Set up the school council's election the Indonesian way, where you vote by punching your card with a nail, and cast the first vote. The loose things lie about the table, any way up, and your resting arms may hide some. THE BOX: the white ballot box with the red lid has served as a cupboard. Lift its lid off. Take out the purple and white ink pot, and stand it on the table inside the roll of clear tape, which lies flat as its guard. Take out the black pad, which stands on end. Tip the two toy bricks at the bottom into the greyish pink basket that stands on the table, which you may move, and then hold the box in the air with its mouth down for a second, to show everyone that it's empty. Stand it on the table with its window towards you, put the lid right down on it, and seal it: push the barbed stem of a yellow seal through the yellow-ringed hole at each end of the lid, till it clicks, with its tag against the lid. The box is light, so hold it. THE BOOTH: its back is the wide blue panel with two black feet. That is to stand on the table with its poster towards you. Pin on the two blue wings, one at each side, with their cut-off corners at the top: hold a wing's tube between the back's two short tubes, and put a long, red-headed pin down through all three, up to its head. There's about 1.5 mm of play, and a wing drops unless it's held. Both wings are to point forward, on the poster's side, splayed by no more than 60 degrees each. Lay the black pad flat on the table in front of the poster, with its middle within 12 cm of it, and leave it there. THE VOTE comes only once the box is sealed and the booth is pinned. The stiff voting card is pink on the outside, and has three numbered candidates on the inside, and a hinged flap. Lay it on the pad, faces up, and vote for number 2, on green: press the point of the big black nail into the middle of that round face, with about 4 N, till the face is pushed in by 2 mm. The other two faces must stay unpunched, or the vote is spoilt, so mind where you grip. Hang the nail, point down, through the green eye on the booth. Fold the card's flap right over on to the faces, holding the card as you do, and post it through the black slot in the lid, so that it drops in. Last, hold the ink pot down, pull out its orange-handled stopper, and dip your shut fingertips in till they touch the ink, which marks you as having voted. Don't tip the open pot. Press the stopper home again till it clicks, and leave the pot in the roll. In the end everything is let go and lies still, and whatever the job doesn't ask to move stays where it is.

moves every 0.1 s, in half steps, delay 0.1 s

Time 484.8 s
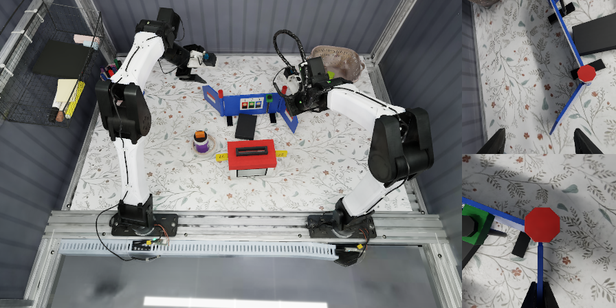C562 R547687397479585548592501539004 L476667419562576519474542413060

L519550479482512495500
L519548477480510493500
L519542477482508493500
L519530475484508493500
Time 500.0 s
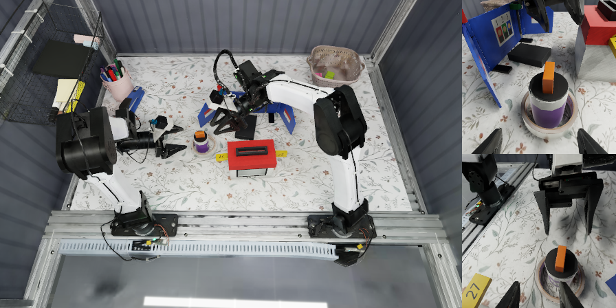C562 R481678368419548466468514594033 L455694371592530525524506403066

R494504540523502511500 L507494476491500486500
R498504540520504507500 L507494476489500489500
R498502538518504505500 L507496476489500489500
R498496540518504505500 L507496476489500489500
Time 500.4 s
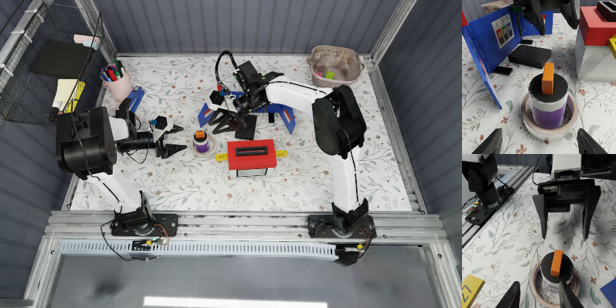C562 R481679369418546466467510594033 L455694371592530525524507403066

R498496538518506505500 L507496474489500489500
R498494538518506505500 L507496474487500489500
R500494538516506503500 L507496474487500489500
R500492538516506503500 L507496474487500489500
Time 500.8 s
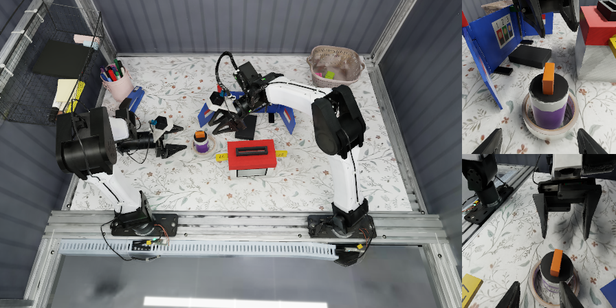C562 R480680369418546466466510594033 L455694371592530525524508403066

R500490538516506503500 L507496474487500489500
R500490538516506503500 L507496474487500489500
R500490538516506503500 L507496474487500489500
R500490538516506503500 L507496474487500489500
R500490538516506503500 L507496474489500489500
R498490538516506503500 L505496478490500491500
R498492532514504503500 L503496484492500492500
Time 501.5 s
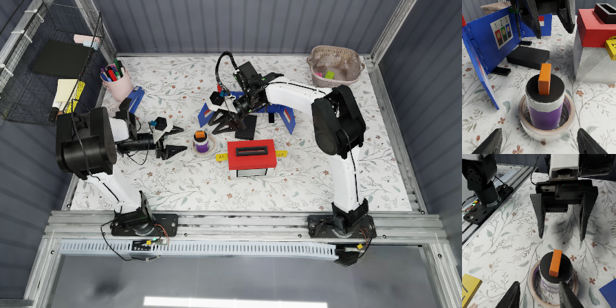C562 R480680369418546466466508594033 L455694370593528525524505403066

R499494526512504501500 L503494488496500494500
R501500522508504500500 L503496490496500494500
R501500520508504500500 L501496490496500496500
R503500520508504500500 L502496492
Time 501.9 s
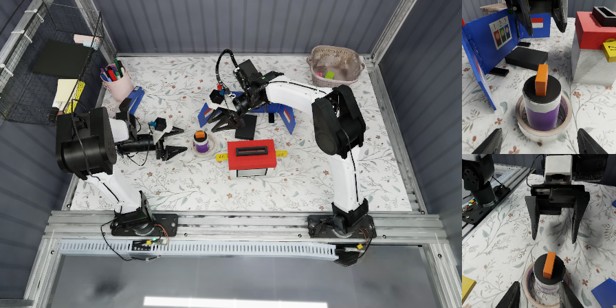C562 R480679371417545468466505594033 L455694369593527524524504403066

R503500520508504500500 L502496492
R503500518506504498500 L502496492
R503500518506504498500 L502496492
R503502518506504498500 L502496492
R503502518506504498500 L502496492
